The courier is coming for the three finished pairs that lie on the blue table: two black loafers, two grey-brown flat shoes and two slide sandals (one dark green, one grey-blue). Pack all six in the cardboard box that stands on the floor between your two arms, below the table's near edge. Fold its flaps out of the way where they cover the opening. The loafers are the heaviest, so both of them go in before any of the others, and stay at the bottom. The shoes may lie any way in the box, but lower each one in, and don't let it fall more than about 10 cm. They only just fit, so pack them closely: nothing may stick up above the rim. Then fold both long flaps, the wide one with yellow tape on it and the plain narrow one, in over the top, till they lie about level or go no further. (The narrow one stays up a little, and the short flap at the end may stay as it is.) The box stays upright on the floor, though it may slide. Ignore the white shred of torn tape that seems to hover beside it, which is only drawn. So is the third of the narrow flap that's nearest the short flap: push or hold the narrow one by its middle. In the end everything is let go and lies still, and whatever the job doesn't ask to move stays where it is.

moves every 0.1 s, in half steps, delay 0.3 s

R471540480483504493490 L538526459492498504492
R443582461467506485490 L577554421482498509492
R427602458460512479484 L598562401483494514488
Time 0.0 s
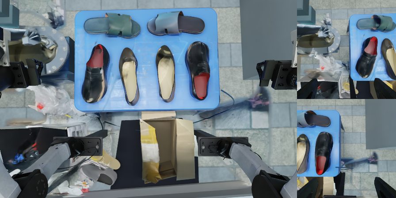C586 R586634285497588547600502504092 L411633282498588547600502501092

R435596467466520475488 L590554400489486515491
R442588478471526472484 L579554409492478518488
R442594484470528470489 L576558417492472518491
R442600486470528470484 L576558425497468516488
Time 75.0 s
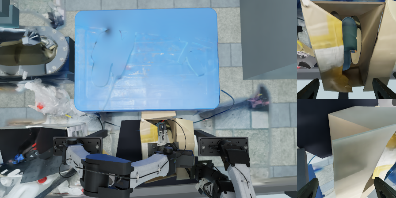C586 R552753183449585515414449493091 L513724207498600498600502505088

L377408499
L373420504499502502500
L379422510499506502500
L384428535500514500500
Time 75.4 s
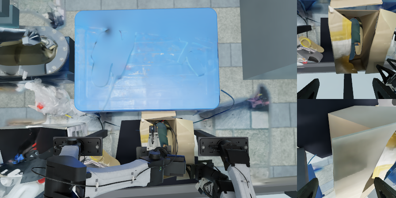C586 R552753184449585515414449493091 L498700207501600498600499505088

L382438555500522500500
L381460584501528503500
L382478601501536504500
L423494570501534504500
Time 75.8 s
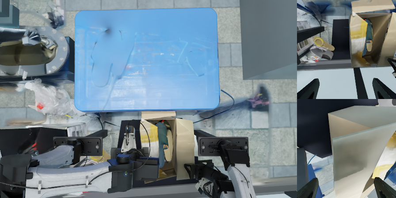C586 R552753184449585515414449493091 L479687210500600498600500502088

L463502532499532504500
L489508507499524504500
L491508503499512504500
L491508501499506504500
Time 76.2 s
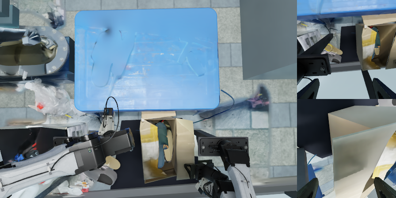C586 R552753184449585515414449493091 L463682224500600498600500491088

L493506502
L495504503
L496504501
L497502501
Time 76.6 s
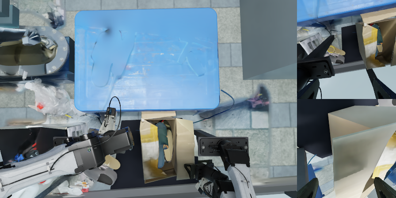C586 R552753184449585515414449493091 L463683224499600498599501486088

L498502499
hold
hold
R484508499501500511500
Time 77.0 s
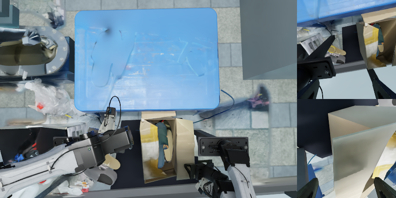C586 R552753184449585515414449493091 L462683224499600498599501485088

R465516499499500523500
R448506492496500532500
R439492481495500536500
R448468478495500522500
R464452482498500508500
R466438481500498481500
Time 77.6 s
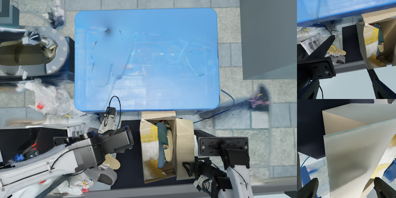C586 R548755185440579514420440493091 L462683224498600498599501485088

R464434480499496462500
R448434486496492453500
R437438493492482451500
R428446503490476451500
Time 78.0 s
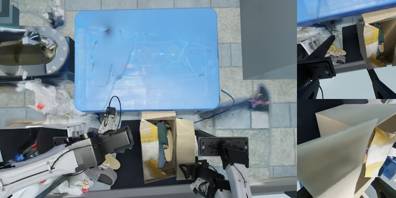C586 R545748184449585516414449498092 L462683224498600498599501485088

R422452507488470450500
R421464492480468450500
R414470481471470453500
R407478481472474470500
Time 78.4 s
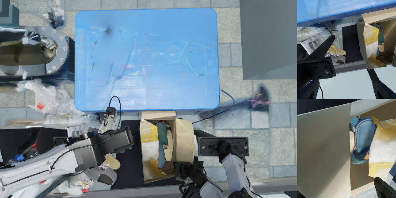C586 R538740190480597516402479503092 L462683224498600498599501485088

R405488489476478484500
R413498502484480491500
R415500511489484496500
R418518514492488500500
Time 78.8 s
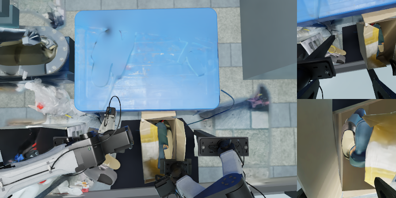C586 R526737190501600507400501498092 L462683224498600498599501486088

R423532518495490503500
R438546516496492501500
R449548515497494503500
R449548509496494507500
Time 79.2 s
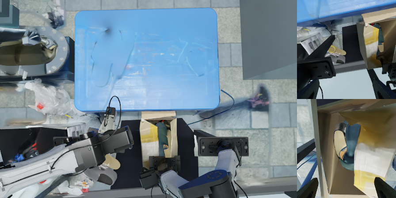C586 R516741193506600504400506495092 L462683224498600498599501486088

R450548507496496507500
R461530504496496507500
R463524503498498508500
R465524504498498508500
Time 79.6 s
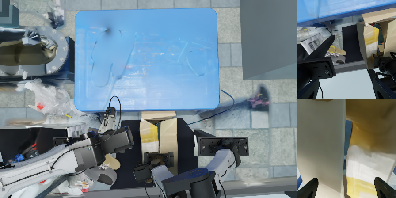C586 R511748194506600503400507493092 L462683224498600498599501486088

R465524504497498510500
R448472500496498513500
R432420496496498520500
R432372496495500522500
R434332496495502523500
R457326503493506521500
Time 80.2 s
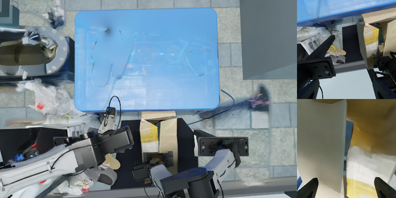C586 R511747194508600503401508492092 L462683224498600498599501486088

R481334513495510517500
R517348533495516515500
R539356544495518517500
R569364553496520511500
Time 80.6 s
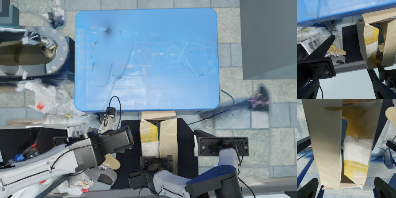C586 R509725194505600503400505493092 L462683224498600498599501486088

R597376558497520501500
R560420538497516501500
R517460518498510508500
R498490506499504504500
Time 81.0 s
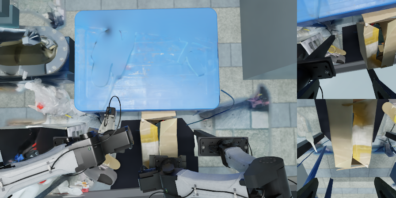C586 R523699203505600503400505502092 L462683224498600498599501486088

R496492505
R496492505
R496492505
R497492503
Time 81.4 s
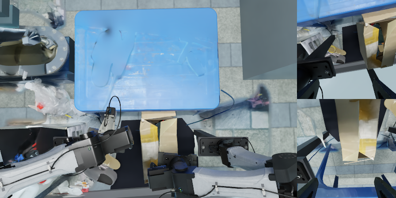C586 R525695204503600502400503505092 L462683224498600498599501486088

R497494501
R498494499
R498496499
hold
hold
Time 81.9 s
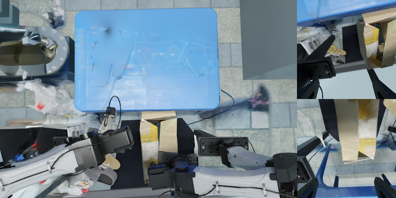C586 R525695205502600502400502506092 L462683224498600498599501486088

hold
hold
hold
hold
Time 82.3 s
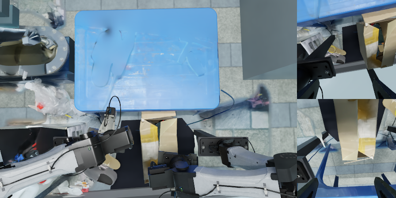C586 R525694205502600502400502506092 L462683224498600498599501486088

hold
hold
hold
hold
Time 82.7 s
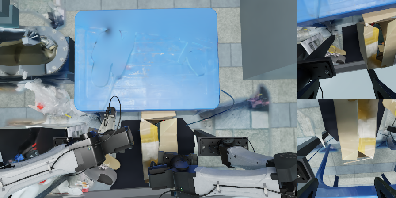C586 R525694205502600502400502506092 L462683224498600498599501486088

hold
hold
hold
hold
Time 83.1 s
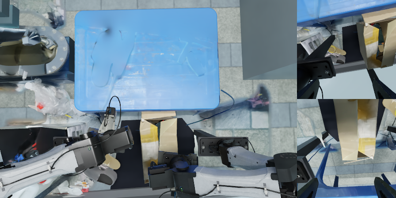C586 R525694205502600502400502506092 L462683224498600498599501486088

done
